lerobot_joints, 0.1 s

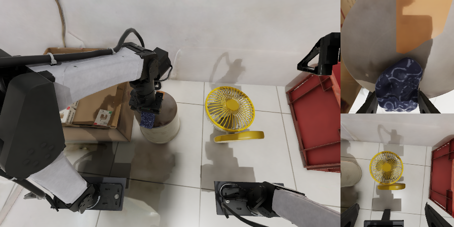R joints -14 77 100 -85 -5 -12, 271 -309 481, 48 -1 -88, -1 -100 1, 92. L joints -31 111 78 -64 1 -22, 281 93 214, -9 4 -100, -14 -99 -3, 53. Camera 49 -1 724, 41 2 -91, 3 -100 -1
{"right_j1.pos": -14.0, "right_j2.pos": 77.1, "right_j3.pos": 99.5, "right_j4.pos": -85.0, "right_j5.pos": -5.3, "right_j6.pos": -11.8, "right_grip.pos": 100, "left_j1.pos": -30.7, "left_j2.pos": 110.5, "left_j3.pos": 78.1, "left_j4.pos": -63.6, "left_j5.pos": 0.9, "left_j6.pos": -22.4, "left_grip.pos": 58}

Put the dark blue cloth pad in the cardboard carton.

{"right_j1.pos": -14.0, "right_j2.pos": 77.1, "right_j3.pos": 99.5, "right_j4.pos": -85.0, "right_j5.pos": -5.3, "right_j6.pos": -11.8, "right_grip.pos": 100, "left_j1.pos": -29.4, "left_j2.pos": 105.8, "left_j3.pos": 86.4, "left_j4.pos": -70.3, "left_j5.pos": -0.6, "left_j6.pos": -22.1, "left_grip.pos": 33}
